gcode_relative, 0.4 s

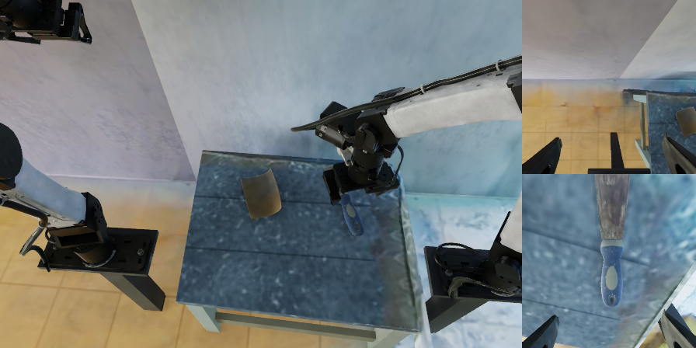R 160 -133 418, 1 0 -100, 30 -96 0, 92. L 279 421 716, 47 -2 -88, -1 -100 2, 92. Camera -257 -3 1119, 55 9 -83, 9 -99 -5

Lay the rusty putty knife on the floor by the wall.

T1 G91 G1 X3.5 Y3.5 Z-54.1 A-0.2 B0.2 C0.4 S91.8
